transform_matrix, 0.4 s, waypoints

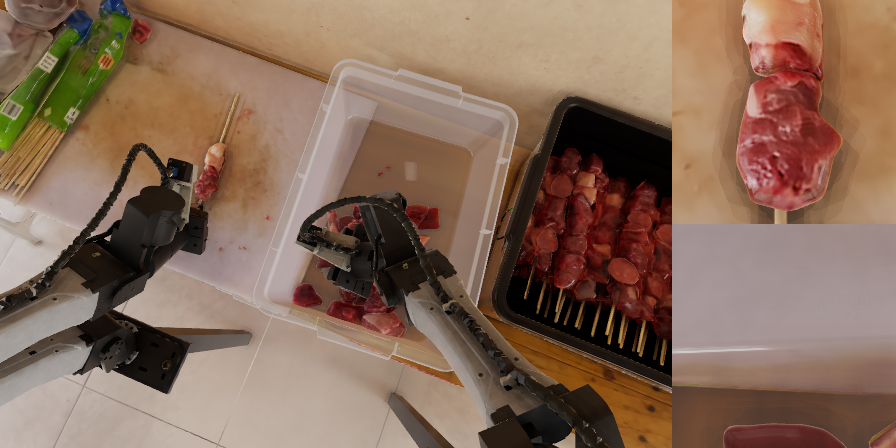R 258 44 23, -4 59 -80, 100 5 -1, 45. L 250 295 19, 63 9 -77, 14 -99 -1, 3. Camera 148 -7 742, 23 9 -97, 38 -93 0
right matrix: -0.033 0.999 -0.037 0.258 0.804 0.048 0.592 0.044 0.593 -0.011 -0.805 0.023; gripper: 0.045
left matrix: 0.766 0.138 0.628 0.250 0.102 -0.990 0.093 0.295 0.635 -0.008 -0.773 0.019; gripper: 0.003

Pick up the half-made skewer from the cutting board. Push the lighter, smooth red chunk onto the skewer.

right matrix: -0.031 0.999 -0.039 0.259 0.800 0.048 0.598 0.043 0.600 -0.012 -0.800 0.038; gripper: 0.030
left matrix: 0.767 0.138 0.626 0.250 0.101 -0.990 0.094 0.293 0.633 -0.009 -0.774 0.033; gripper: 0.000
